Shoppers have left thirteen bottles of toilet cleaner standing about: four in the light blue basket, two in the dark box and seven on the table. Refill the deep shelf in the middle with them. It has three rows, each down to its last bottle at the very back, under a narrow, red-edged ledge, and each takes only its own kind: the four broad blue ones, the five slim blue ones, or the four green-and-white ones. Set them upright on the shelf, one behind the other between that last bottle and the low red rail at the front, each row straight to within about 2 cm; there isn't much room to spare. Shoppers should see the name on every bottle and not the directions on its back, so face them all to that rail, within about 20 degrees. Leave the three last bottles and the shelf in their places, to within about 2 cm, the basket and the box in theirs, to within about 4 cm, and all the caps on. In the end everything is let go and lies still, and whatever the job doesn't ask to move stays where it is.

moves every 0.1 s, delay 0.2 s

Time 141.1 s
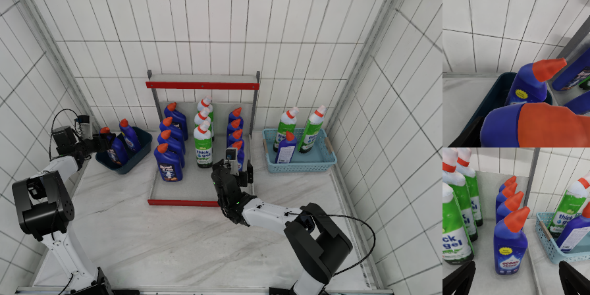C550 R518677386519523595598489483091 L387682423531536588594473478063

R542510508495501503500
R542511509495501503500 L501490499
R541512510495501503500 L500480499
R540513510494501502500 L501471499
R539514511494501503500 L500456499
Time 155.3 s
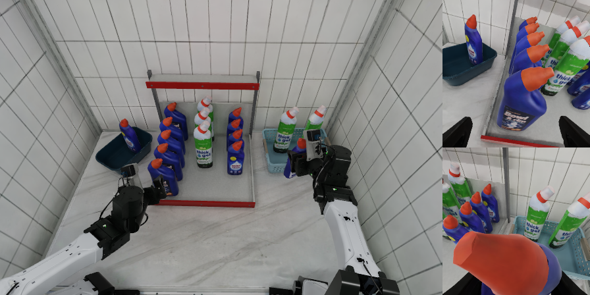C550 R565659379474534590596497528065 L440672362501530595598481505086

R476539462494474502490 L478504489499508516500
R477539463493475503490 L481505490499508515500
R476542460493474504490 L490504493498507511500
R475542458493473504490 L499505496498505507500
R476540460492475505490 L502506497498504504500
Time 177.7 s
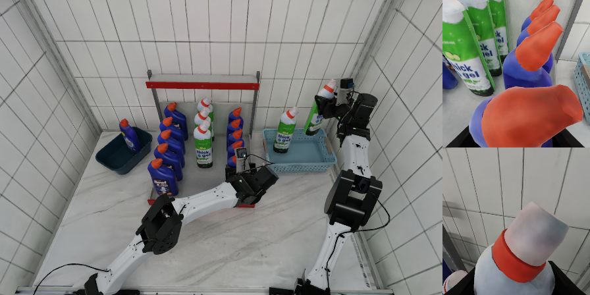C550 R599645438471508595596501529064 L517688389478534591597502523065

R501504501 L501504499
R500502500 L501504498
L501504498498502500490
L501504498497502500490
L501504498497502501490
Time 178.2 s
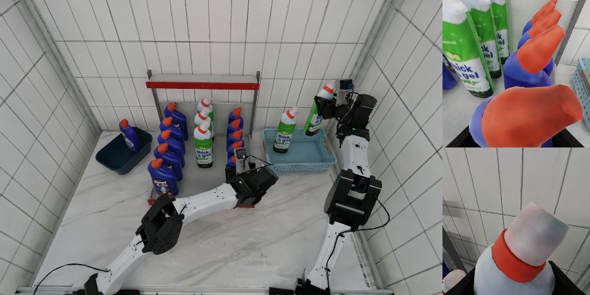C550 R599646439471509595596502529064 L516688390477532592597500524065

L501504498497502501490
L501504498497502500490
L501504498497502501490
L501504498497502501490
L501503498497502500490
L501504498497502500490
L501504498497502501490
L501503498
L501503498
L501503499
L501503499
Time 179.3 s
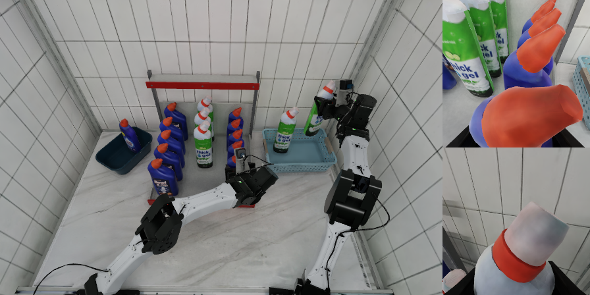C550 R599647439471509595596502529064 L516688390478533592597501523065

L501503499
L501503499499501500528
L501503499499501500528
R493492488500502500490 L501503499500501500524
R485487477499503499490 L501503500
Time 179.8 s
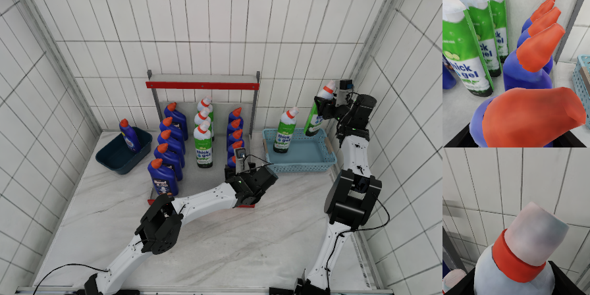C550 R599647439471509595596502529064 L516688389479534591597501522091

R486483477 L501502501
R479468472503503498490 L504497494
R475460467506504497490 L505493487
R471463461505504497490 L505492482
R470466461505505497490 L503486473
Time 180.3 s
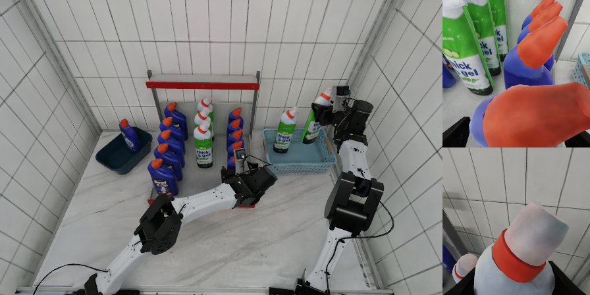C550 R595650431474514595596505526064 L516689389479535591598501522091

R471470464505505497490 L500482468501500500500
R474476465504506497490 L496478466
R474480466504507498490 L484475474501501501500
R475482466503507498490 L473474481501502501500
R475482467503507498490 L467475487500504501500
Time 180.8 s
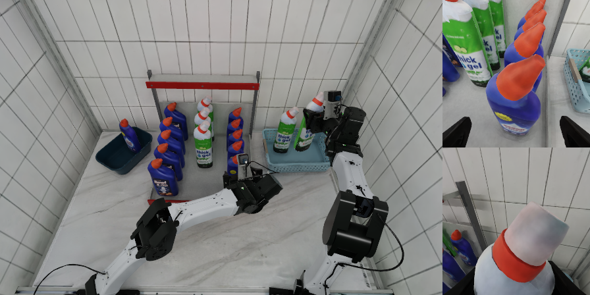C550 R581644416477515596597503523064 L518683377483536592598500518091

R474482468503507499490 L469471495500506499500
R474485468503508499490 L470471502500508498500
R474489469502508500490 L468474506499508499500
R485492479501507500490 L480484506500506500500
R485493481501508501490 L482485508500507500500
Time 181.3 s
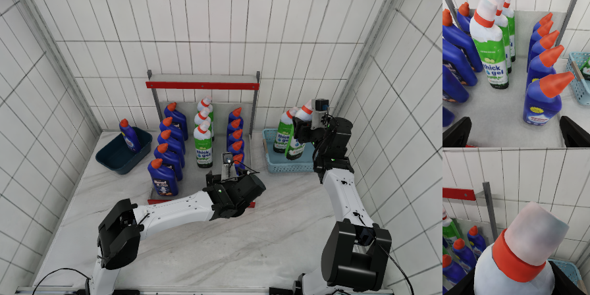C550 R568641402481514597598500519064 L503671372489537592599501511091

R484496479500509501490 L479488509499508500500
R479499474499510501490 L469487511498509501500
R483497480500507501490 L477485510499507500500
R484495481500507501490 L480483511500507499500
R484496481500509501490 L480487513499508500500
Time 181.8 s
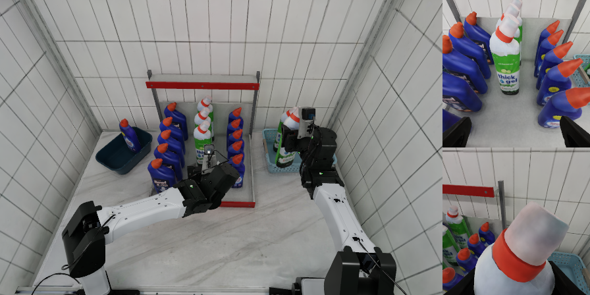C550 R556641393484515598599500516064 L490664375496539592600500504091

R480500477499511501490 L471492515498509501500
R484500482499508501490 L477493514498507500500
R484501482499509501490 L479491513499508500500
R485502483499511501490 L480491515499509500500
R482504480499513501490 L473493517499509500500
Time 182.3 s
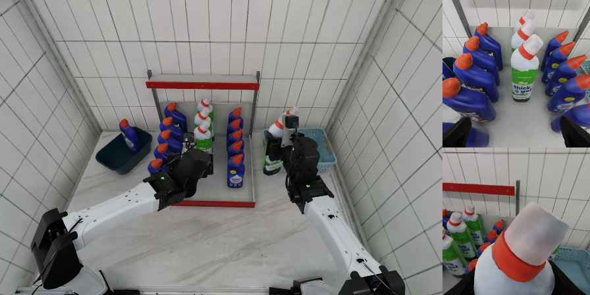C550 R545640386487514598599500513064 L479658379502540592600499498091

R486502484499510501490 L479494515500507500500
R487502485499511502490 L481494515500508499500
R487502485500513501490 L480496517500510499500
R482503482499514501490 L472498520499510500500
R486503486499511501490 L479497516500508500500
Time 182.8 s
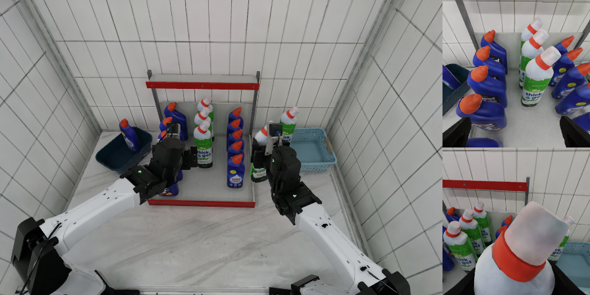C550 R534642379493515599600500507064 L467655384508542590600499491091

R487504490499512501490 L483497515501509499500
R486507492499514501490 L482500517501510499500
R479509492499515500490 L473501521501510499500
R481506495499512501490 L479499518502508499500
R481501499500513502490 L482499517503510499500
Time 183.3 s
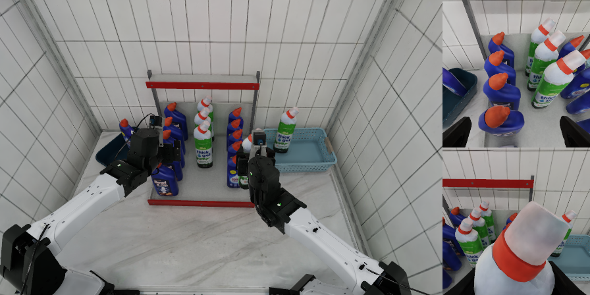C550 R521645372498516599600500502064 L452655391513544589599498487091

R480495501502515503490 L482501518503511499500
R475495502503516502490 L474503521503511498500
R480498500502512502490 L480502518503508499500
R481503506502513501490 L484508519503510499500
R483503512502515501490 L483514522502511499500
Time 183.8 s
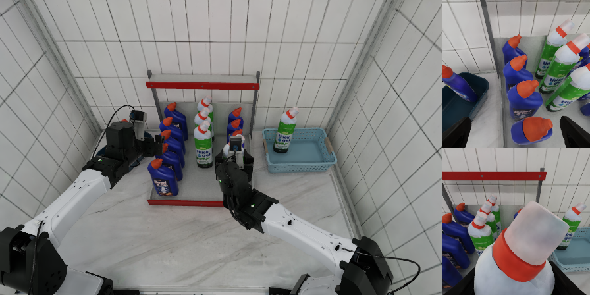C550 R507648371503517598600501497064 L438654397517543589598497482091

R476504516503516500490 L476519526501511499500
R482502510502513501490 L480518522501508500500
R483504513502512500490 L484516521502510500500
R486504519503513499490 L483514522504511500500
R483506526503515498490 L475517526504511499500
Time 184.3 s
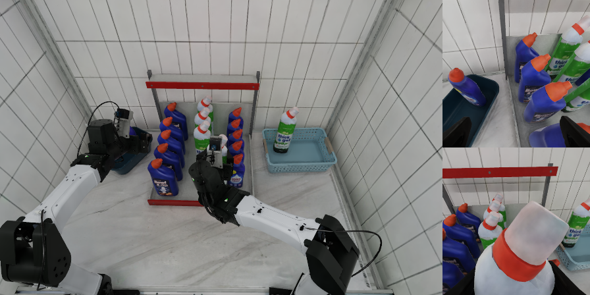C550 R497651376510516598599503489064 L429659402524543587597496475091

R488508520502512498490 L479514523504508500500
R491510521502512497490 L482512523505509500500
R493509523502512497490 L482508525507510500500
R488509530503513497490 L475511528507511500500
R493508523502511497490 L478509524506508500500
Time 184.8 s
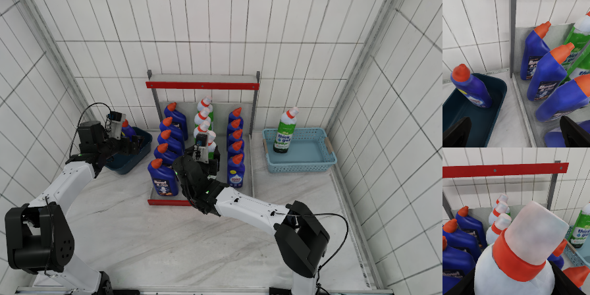C550 R487655385518513598598504482064 L419667408531543585595495468091

R499512519501511496490 L480511522506509500500
R502515516501511495490 L482511523507510500500
R500517519501511495490 L475514527507510500500
R501515515501509496490 L478513522506508500500
R504519508500508496490 L479515521505508500500
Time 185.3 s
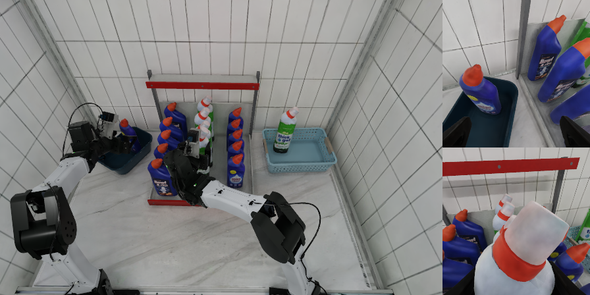C550 R482659394523510597597505477064 L407673415536541584593495462091

R507519502500507496490 L482513520506509500500
R508520501500507496490 L479513522507509500500
R509521500499507495490 L483513517505507500500
R508526500497506494490 L487513514504506500500
R508528500496506493490 L491510513504506500500
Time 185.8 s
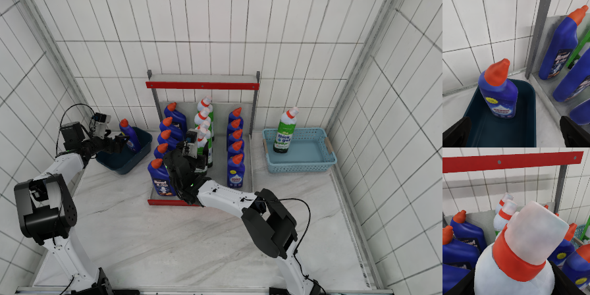C550 R481662396524508597597507475064 L398680421541539583590495458091

R508527500496506494490 L489510514504506500500
R507526500496506494490 L488512512504505500500
R508525500497506494490 L489513511503505500500
R508523500497506494490 L493511509503504500500
R508524499497506494490 L496507508503504500500
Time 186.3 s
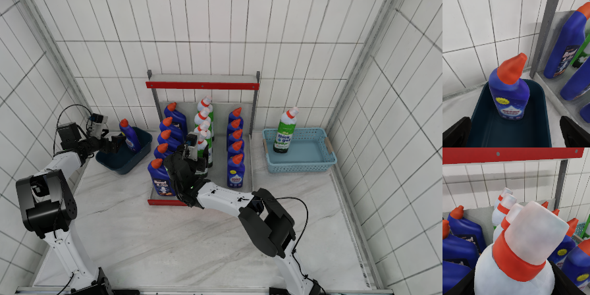C550 R481666396524508597597506475064 L395682423544537582589496454091

R508525499497506494490 L497506506502503500500
R508526499496506494490 L497506506502503500500
R508526499496506494490 L497506506502502499500
R508523500496506494490 L497507506
R508520499496506494490 L497507505
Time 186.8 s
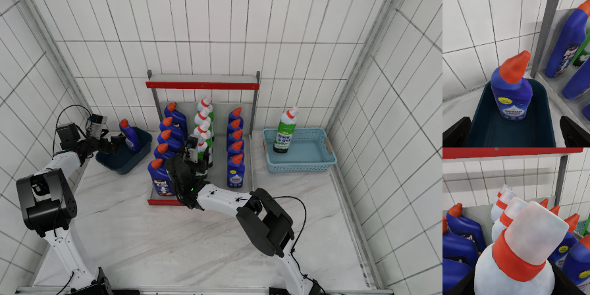C550 R481669396525508597597507475064 L394682424545536581588497453091

R508518499497506494490 L498504503
R508518499497506494490 L499499502
R508518499497505494490 L500496502
R507517499496505494490 L500497501
R506512499497503495490
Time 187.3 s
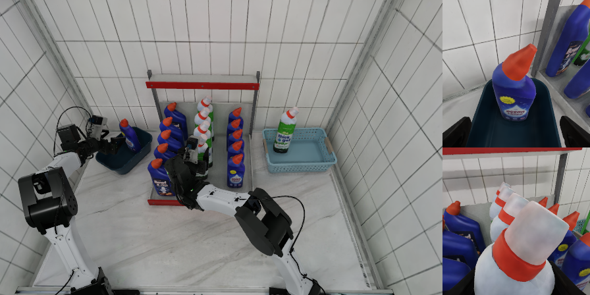C550 R482671396527508596596506473064 L394684425546535581587497451091

R504506500498502497490
R503506500498501497490
R502506500498500497490 L500502499
R501506500498500497490
R501505500498500497490 L500502499
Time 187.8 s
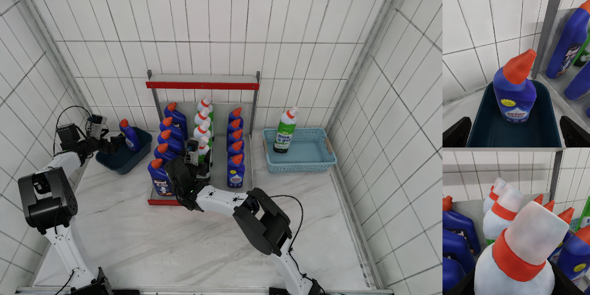C550 R483672396529508595595504470064 L394684426546535581587497451091

R501505500498500497490
R501505500498500498490
R501505500498500498490
R501505500498500498490 L500502499
R501505500498500498490 L500502499
R501505500498500498490
R501505500498500498490
R501505500498500497529 L507507509499498500500
R501505500498500497529 L513513519499495500500
R501505500498500498525 L516516527499494500500
R497502500 L518516532500494500500
R491499488 L515508531502495501500
R487497478501498502500 L508501529503495501500
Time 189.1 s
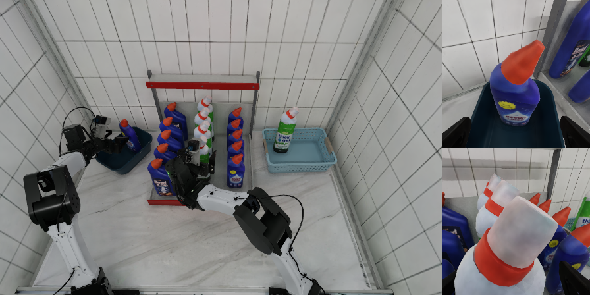C550 R485674397532510594595499468091 L397690430544537582589495454091

R489495465 L504497525504496501500
R489491454500497502500 L504497521503497501500
R494485459501498504500 L505498516502498501500
R510476468501498506500 L505497512
R526475476499498506500 L505496509
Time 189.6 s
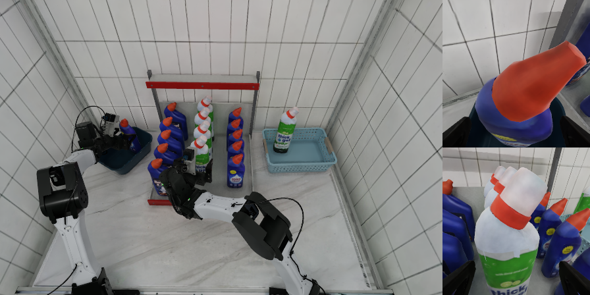C550 R480675385529511595596496471091 L400693437542536583590496457091

R535477478497497505500 L504496507
R537477488496496506500 L504497506
R538480498496495506500 L504497506
R538486505495495505500 L504497506
R536490511494494504500 L504497505501499501494
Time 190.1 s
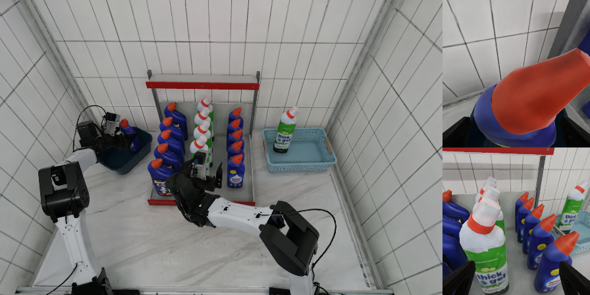C550 R494665378527515595596501472091 L400692438541536584590496457091

R532490515494493504500 L502498503501499500494
R530490517495493504500
R517493511496493503500 L498499501
R516495512496493502500
R518495515496493501500
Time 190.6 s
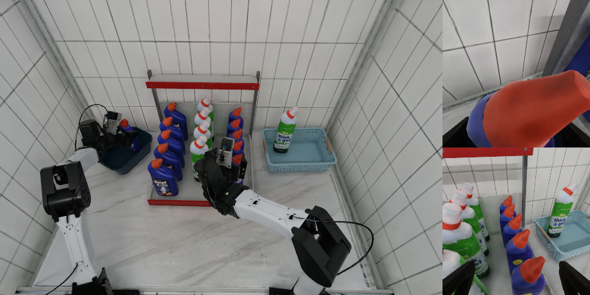C550 R512661384527521594596503472091 L401692440540536584591497458086

R525493519496493502500
R519493514498494502500
R517493514498493502500 L500500500500500500460
R516494516498492501500 L500500500500501500460
R523495521497492501500 L500501500500500500460
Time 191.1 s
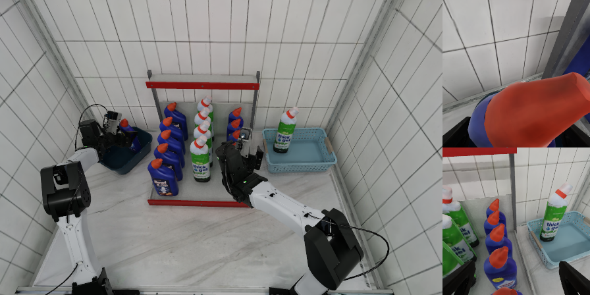C550 R522660390525526593596503473091 L401692440541535584590497457068

R518493516499494502500 L499501500500500501460
R515491516500493502500 L500501500500500501460
R514489519501492502500
R521488524501492503500
R515486519502494503500
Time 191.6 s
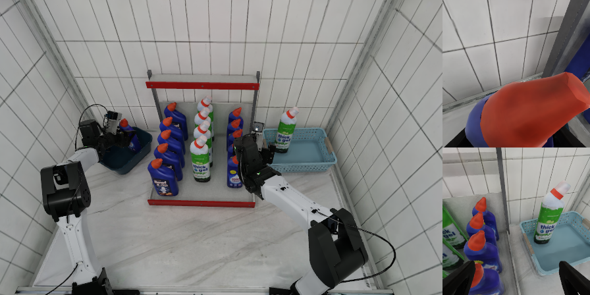C550 R534662397523532592597501475091 L401692440541535584590497458067

R512489521503493502500
R511495523502492501500
R519499528501492501500
R514496524503494501500
R511495525504493501500 L500490499
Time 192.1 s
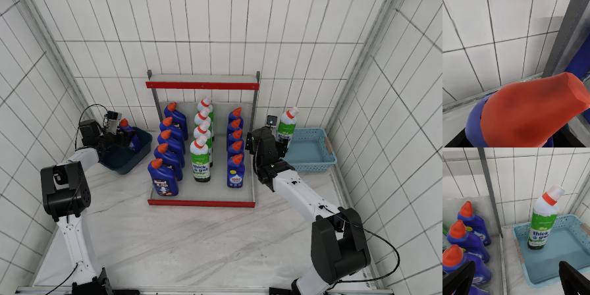C550 R547663404523536591597501475091 L401692440541535584590497458067

R511495527505492501500 L500480499
R518497532505492501500 L500471499
R514495526505494501500 L501471499
R511494525505493500500 L502457499
R507492524506492500500 L502444499504501500490
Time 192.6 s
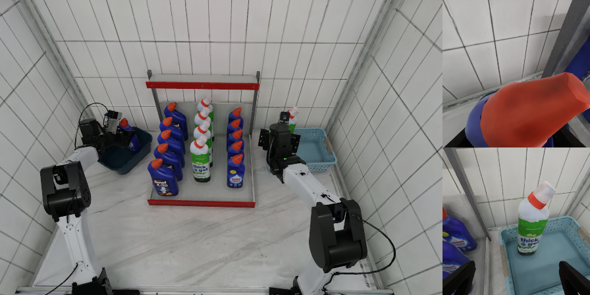C550 R560668411522539589597500476091 L401692440540539583591496458067

R509492526506492500500 L502434499505501500490
R511494523506494500500 L503429500508502500490
R506493521506494500500 L503424501511502501490
R498490516507494500500 L503429501512502501490
R497488515507494500500 L504429500513502501490
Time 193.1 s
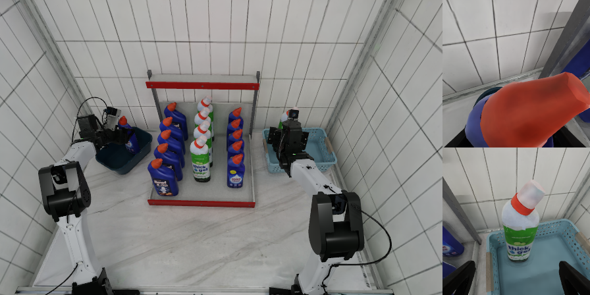C550 R567671417520540590598500478091 L400689439540545580591491460067

R497488515507495500500 L504428499513502501490
R500489515506496500500 L504426500514502502490
R499489513506496500500 L504425501515503502490
R496488511506496500500 L504428501516503502490
R496488511506496500500 L504429500516503502490
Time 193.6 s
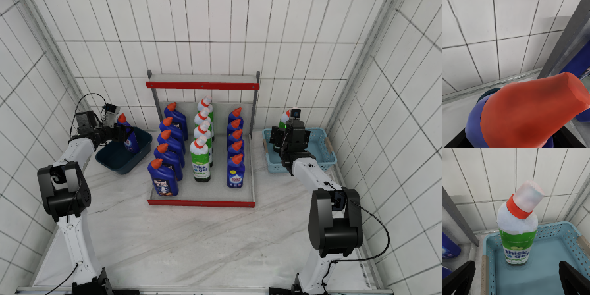C550 R568672419518539590598500480091 L400686439539547579591490460067

R497488512506496500500 L505429499515503502490
R497488512506496501500 L505429499516503502490
R497488511506496501500 L505428500516503502490
R497489511506496500500 L505427500517503502490
R496489511506496500500 L505427500517503502490
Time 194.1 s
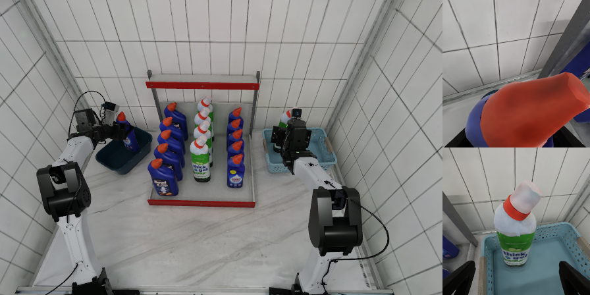C550 R569672419518539590598500481091 L400685439539547579591490461067

R495488511506497500500 L505427500517503502490
R495488510506497500500 L505428500517503502490
R494487510506497500500 L505428500517503502490
R494488510506496500500 L505429500517503502490
R496488511506496500500 L504426500517503502490
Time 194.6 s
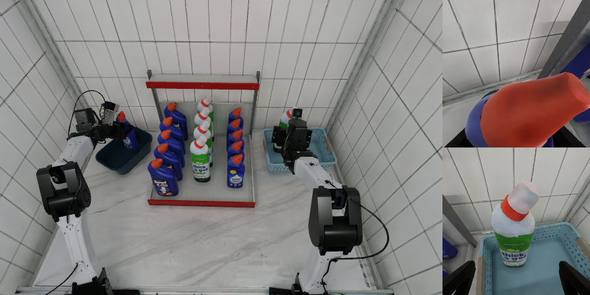C550 R569673420518539590598499481091 L400684439539547579591490461067

R496490509506497500500 L505429499516503502490
R499494507504498500500 L505436498514503501490
R500496504503499500500 L506452497511503501490
R500497503 L505465497508503500490
R500497503 L505471497507502500490
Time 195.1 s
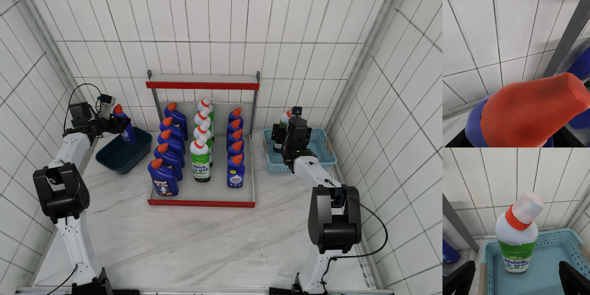C550 R569671422516536592599500483091 L400673440539541583591495459067

R499497503 L505471497507502500490
R500498503 L505471497507502500490
R500498502 L504471497507502500490
R500498501 L504472497506502500490
R500498501 L503477498506502500490
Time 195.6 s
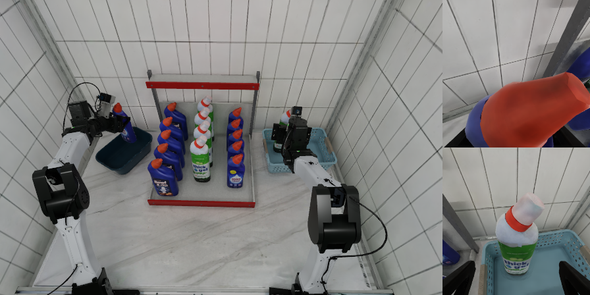C550 R569671423516535592599500483091 L401671440539540583591495459067

L502485500504501500490
L501495502
L500503502
L499505502
L498505502
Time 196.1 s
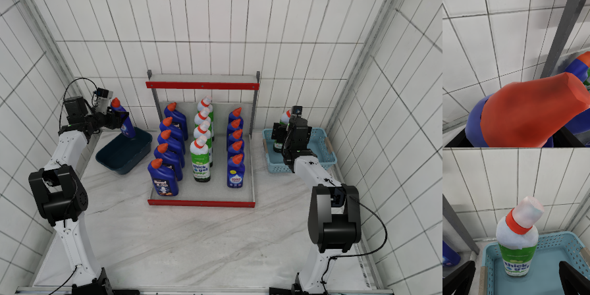C550 R569670423515534593599500483091 L402664439541535584590498457067

L498505502
L499505502
L499505502
L499505501
L498506501
L499506501
L499506501
L501499488
L503492475499498500490
L505491473
L507481464500497501490
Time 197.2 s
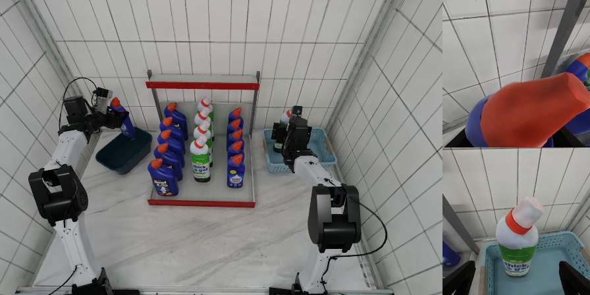C550 R569670423515534593599500483091 L402665438541536584590497457067

L507472461503497502490
L508473453502496502490
L505478466503497502490
L505483467502497502490
L506491465501496502490
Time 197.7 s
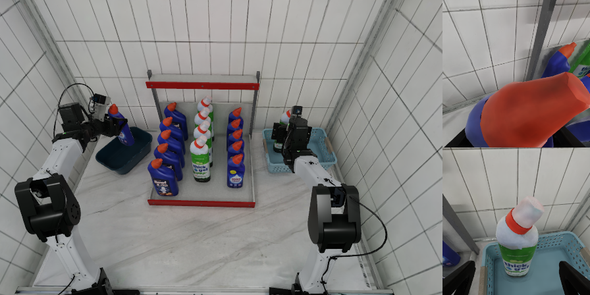C550 R569670423515534593599500483091 L404659423538537584592497460067

L508497456499496501490
L507496465499497501490
L509492466501497501490
L510493464500496501490
L513500455498496501490
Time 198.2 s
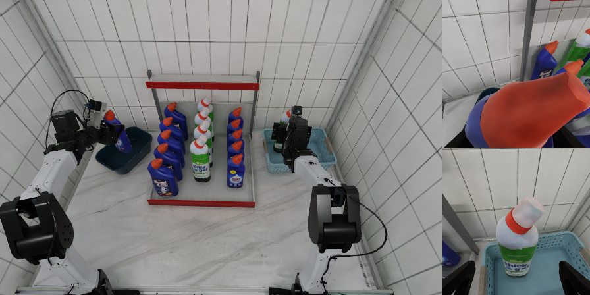C550 R569670423515534593599500483091 L406655411535536586593499463067

L510500466498497501490
L510501465498497501490
L511506463497496501490
L514511456495495500490
L511510466496496500490
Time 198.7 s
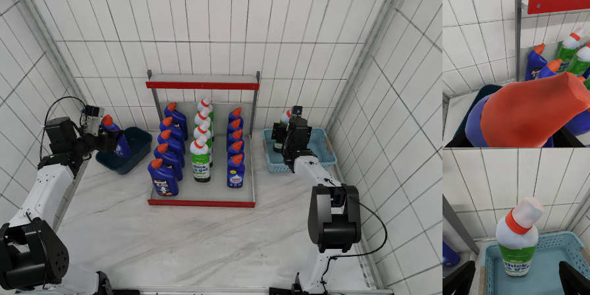C550 R569670423515534593599500483091 L410651397532535588594501466067

L512508467497496500490
L513512466496495500490
L518516460495494500490
L513515469495495500490
L514514471495494501490
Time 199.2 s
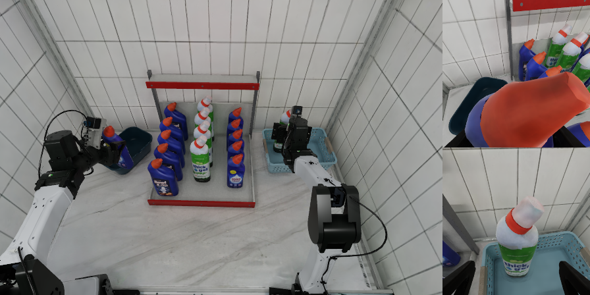C550 R569670423515534593599500483091 L418650383530535589595501468067

L515517472495493501490
L521522467494492501490
L515521474494494500490
L514519479495492500490
L517520482495490501490
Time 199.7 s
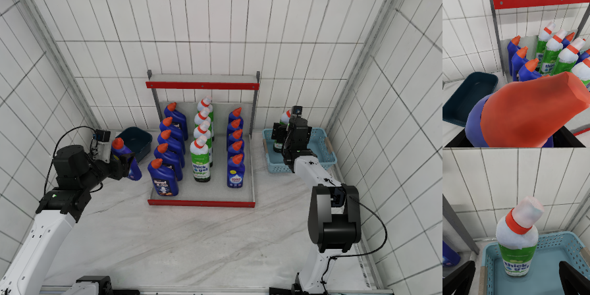C550 R569670423515534593599500483091 L429649370530535589595501468067

L524523479495489501490
L516521484495491501490
L512519489496488501490
L512520494497485502490
L523521491497486503490
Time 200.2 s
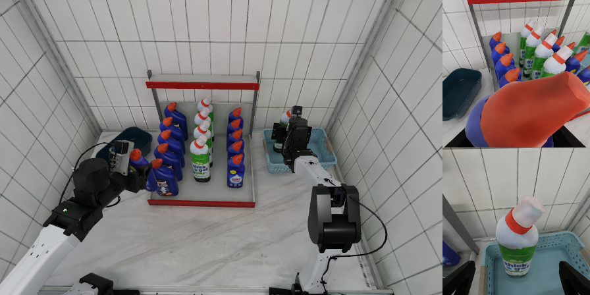C550 R569670423515534593599500483091 L441650363529536589595499470067

L516521495497489502490
L512521501498486503490
L513519504499485503490
L524517503500485503490
L518511503501488502490
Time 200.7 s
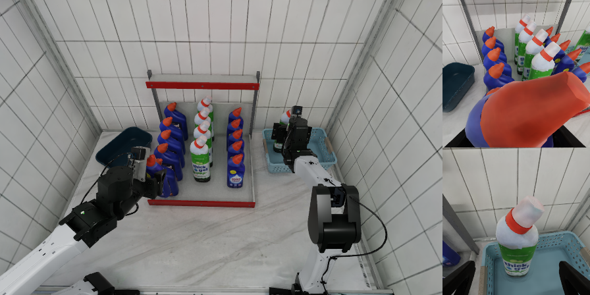C550 R569670423515534593599500483091 L454654359524538589597499475067

L516503507504487500490
L517496510506486499490
L526496511506486499490
L520498508505489500490
L518502509505488500490
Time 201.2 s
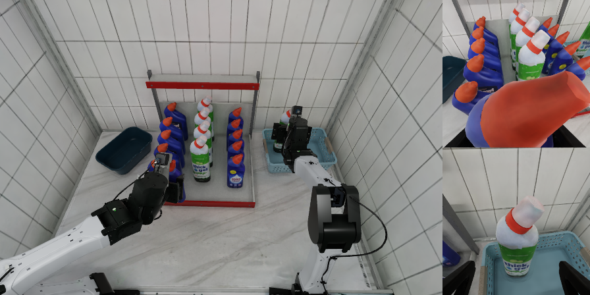C550 R569670423515534593599500483091 L469659359520540590598500479067

L518503511505487501490
L526504513505487502490
L519504509504489502490
L517505510504489502490
L516505512504488502490
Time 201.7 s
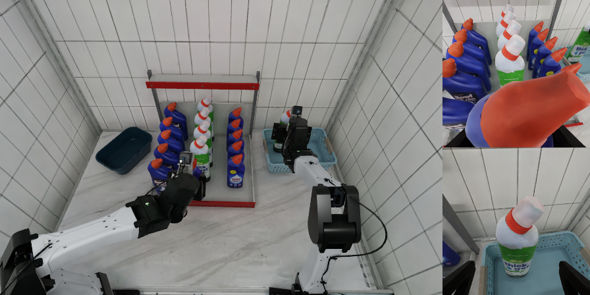C550 R569670423515534593599500483091 L484661362517538591598499482067

L524506515504488503490
L517507510504490504490
L516510510504490504490
L516510512504489505490
L523511516504488505490
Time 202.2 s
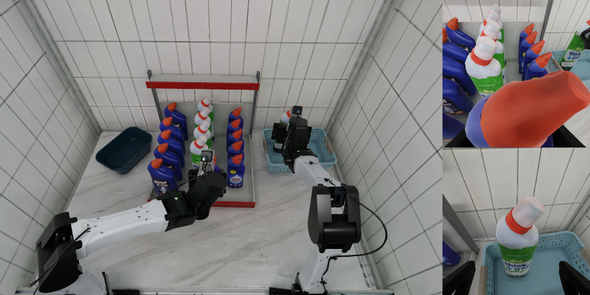C550 R569670423515534593599500483091 L497663365514537592599498486067

L515511510503490505490
L513515509503490506490
L512517510503489508490
L520518515503489508490
L511518509502490508490
